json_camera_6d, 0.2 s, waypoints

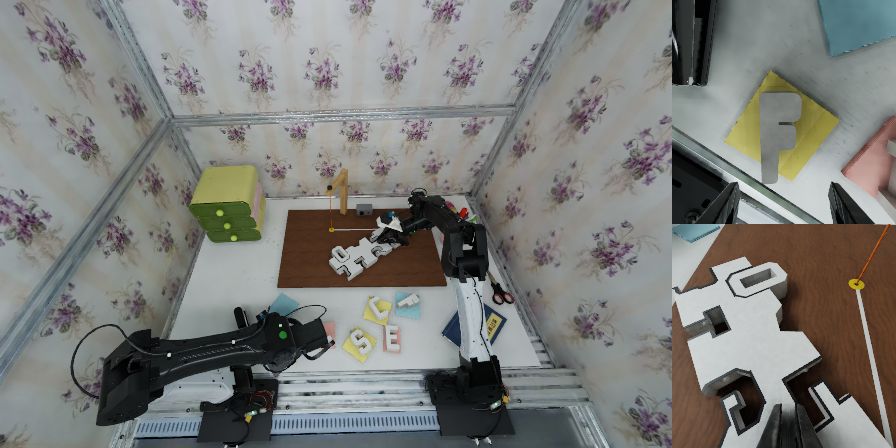R 164 58 1006, -81 44 40, -11 -77 63, 8. L -136 354 758, -11 45 88, 77 -53 36, 61. Camera 866, -2 -64 -77
{"right": {"position": [0.164, 0.058, 1.006], "rotation": [-0.579, -0.469, -0.667, -0.105, -0.769, 0.631], "gripper": 0.008}, "left": {"position": [-0.136, 0.354, 0.758], "rotation": [-0.631, -0.718, 0.292, 0.768, -0.527, 0.363], "gripper": 0.061}}

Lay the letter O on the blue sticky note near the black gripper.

{"right": {"position": [0.164, 0.063, 1.009], "rotation": [-0.594, -0.464, -0.657, -0.110, -0.762, 0.638], "gripper": 0.008}, "left": {"position": [-0.132, 0.320, 0.760], "rotation": [-0.615, -0.746, 0.256, 0.772, -0.503, 0.387], "gripper": 0.062}}
